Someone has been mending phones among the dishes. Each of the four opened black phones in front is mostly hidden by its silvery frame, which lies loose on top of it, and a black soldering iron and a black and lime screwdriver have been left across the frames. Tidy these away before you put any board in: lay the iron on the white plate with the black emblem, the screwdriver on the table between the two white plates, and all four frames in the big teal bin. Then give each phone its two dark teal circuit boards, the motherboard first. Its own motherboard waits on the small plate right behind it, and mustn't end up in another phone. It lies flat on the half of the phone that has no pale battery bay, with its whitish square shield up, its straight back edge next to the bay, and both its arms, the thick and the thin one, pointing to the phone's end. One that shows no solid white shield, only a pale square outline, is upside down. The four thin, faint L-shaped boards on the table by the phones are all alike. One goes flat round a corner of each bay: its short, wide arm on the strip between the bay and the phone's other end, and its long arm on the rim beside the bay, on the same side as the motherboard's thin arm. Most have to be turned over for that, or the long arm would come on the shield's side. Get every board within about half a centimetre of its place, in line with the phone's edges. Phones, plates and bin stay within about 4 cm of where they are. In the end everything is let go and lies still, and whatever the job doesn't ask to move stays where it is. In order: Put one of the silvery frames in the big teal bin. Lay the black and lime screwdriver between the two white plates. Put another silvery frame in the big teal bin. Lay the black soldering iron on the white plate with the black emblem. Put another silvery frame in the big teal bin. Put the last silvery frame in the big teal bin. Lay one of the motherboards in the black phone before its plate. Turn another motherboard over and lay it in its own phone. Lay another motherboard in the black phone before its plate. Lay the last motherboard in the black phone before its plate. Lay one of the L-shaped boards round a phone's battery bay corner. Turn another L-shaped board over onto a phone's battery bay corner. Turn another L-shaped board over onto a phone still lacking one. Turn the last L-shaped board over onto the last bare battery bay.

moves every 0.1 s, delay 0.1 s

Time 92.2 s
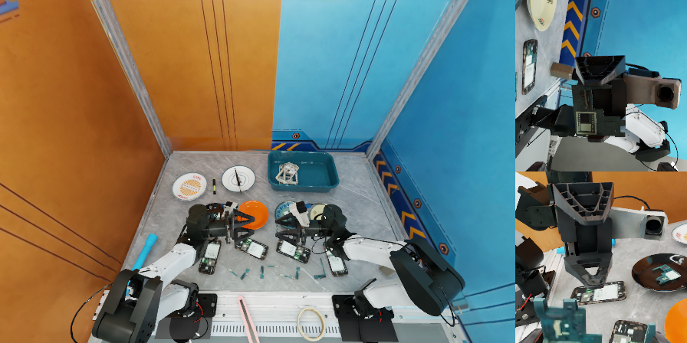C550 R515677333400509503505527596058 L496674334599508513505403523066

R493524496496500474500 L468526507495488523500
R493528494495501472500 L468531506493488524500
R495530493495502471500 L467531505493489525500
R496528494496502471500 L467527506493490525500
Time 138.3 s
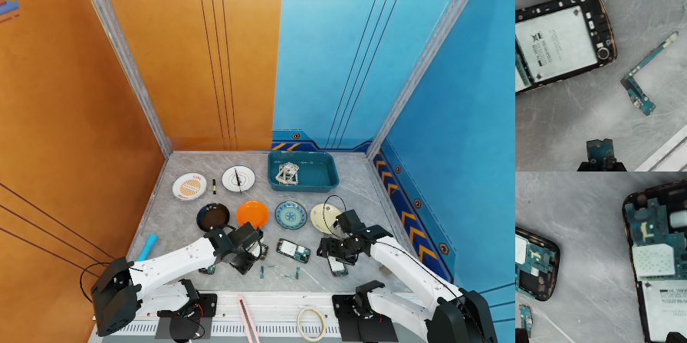C550 R565710322465593511592536485079 L492705311531595508573481434014

R460486535506512529500 L523473518512513472500
R461484535506512529500 L524472518513513471500
R462480534506511530500 L525470517514513470500
R462477533506509530500 L526468517514514470500
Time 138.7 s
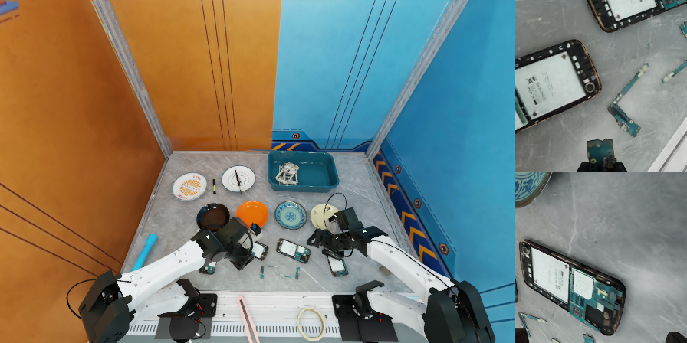C550 R555709330446582519578557475079 L495701315552585511563471428014

R463472531506507531500 L526465518515514469500
R464468529506505532500 L526463518516514469500
R466463524505502533500 L525462517517514469500
R468460520505499533500 L525459517518514468500
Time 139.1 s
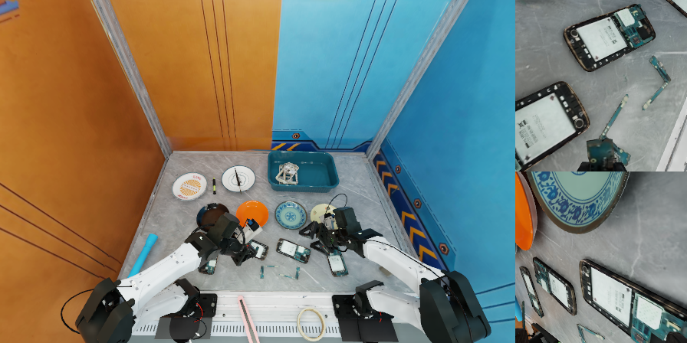C550 R546705337429565525558575469079 L499699320570570511550462422014

R472457513505496532500 L524458517519513468500
R474456508505493531500 L523458517519513468500
R477455501504490530500 L522458516519513468500
R479455497504488529500 L521455517520513468500
